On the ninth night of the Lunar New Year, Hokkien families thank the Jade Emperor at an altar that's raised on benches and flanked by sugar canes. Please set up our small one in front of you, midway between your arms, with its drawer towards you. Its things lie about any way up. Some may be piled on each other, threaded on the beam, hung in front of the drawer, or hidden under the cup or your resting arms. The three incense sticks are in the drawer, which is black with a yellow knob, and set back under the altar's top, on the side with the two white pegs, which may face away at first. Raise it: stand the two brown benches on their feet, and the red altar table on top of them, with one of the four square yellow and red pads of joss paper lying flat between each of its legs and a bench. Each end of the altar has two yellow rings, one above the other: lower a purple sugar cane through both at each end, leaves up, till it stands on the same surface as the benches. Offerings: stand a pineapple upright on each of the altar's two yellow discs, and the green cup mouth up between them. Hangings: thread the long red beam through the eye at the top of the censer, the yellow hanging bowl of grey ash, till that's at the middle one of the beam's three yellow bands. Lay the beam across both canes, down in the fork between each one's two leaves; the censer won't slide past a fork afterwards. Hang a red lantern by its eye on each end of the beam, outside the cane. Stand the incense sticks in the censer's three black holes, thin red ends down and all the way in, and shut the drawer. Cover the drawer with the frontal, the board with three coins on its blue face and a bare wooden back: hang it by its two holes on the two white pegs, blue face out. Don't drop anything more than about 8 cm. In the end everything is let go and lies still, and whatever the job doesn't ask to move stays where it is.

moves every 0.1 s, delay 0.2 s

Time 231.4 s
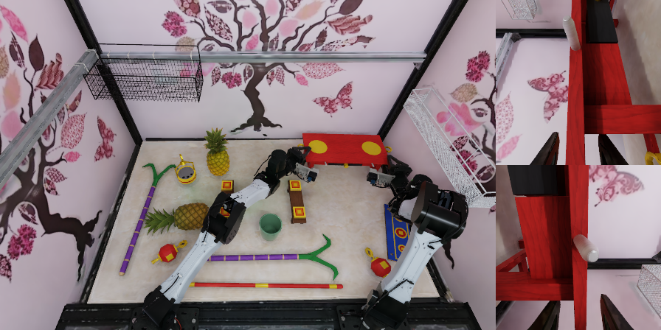C550 R636689417490501600500400501040 L561689427579502562498600499039

L500498500
L500498500
L500498500
L500498500
L500498500
L500498500
R500500500500500500460 L500498500500500499461
R500500500500500500460 L500499500500500500461
R500500500500500500484 L500499500500500500485
R500501500500500500493 L500500500500500500493
R500501500500500500493 L500500500500500500493
R500501500500500500493 L500500500500500500493
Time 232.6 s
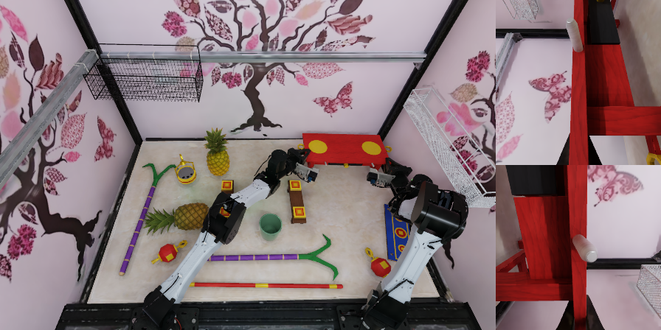C550 R636689417490501600500400501008 L561688427579501562499600500008

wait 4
R500498500 L500497500
R500495500 L500495500
R500492500 L500491500
R500489500 L500488500
R500487500 L500486500
R500485500 L500484499
R500485500 L500484499
R500485499 L500485499
R500485499 L500485499
R500485499 L500485499
R500485499 L500485499
R500485499 L500485499
R500487499 L500485499
R500489499 L500486499
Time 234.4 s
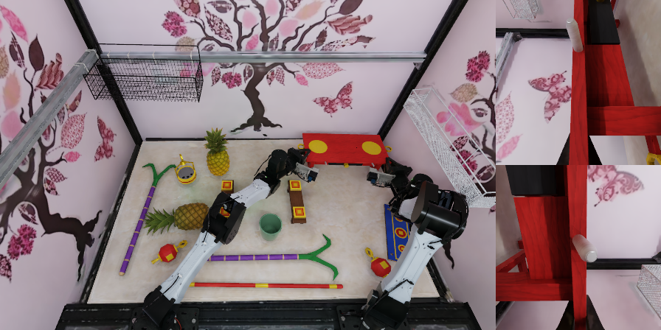C550 R636688417490502599500400502008 L561688427579501562499600498008

R500490499 L500487499
R500490499503500500493 L500488499
R500489499503500500493 L500488500
R500490499503500500493 L500488499
R500490500503500500493 L500488500
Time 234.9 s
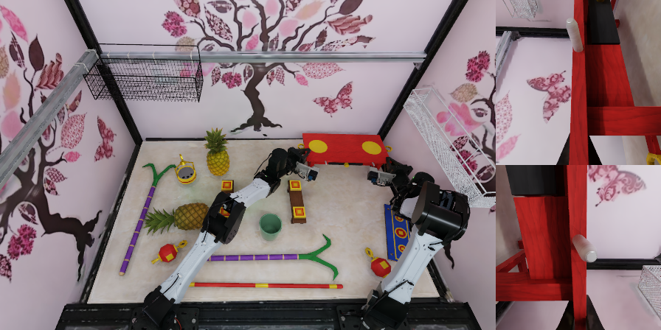C550 R636688417490504599501400504008 L561688427579503562499600496008

R500490500504500500493 L500488500503500500493
R500489500504500500493 L500488500503500500493
R500490499504500500493 L500488500503500500493
R500489499504500500493 L500488499503500500493
R500489500504500500493 L500488499503500500493
R500490499504500500493 L500489499503500500493
R500489500504500500493 L500489500503500500493
R500490500504500500493 L500489500503500500493
R499488499504500500493 L499487500503500499493
R498486499504500500493 L498485500504500499493
R496483498504500500493 L497482499504500499493
R495481497504500500493 L495480498504500499493
R493478497504500499493 L493478497504500499493
R492476497505500499493 L492477498505500499493
R491475498505500499493 L491476498505500498493
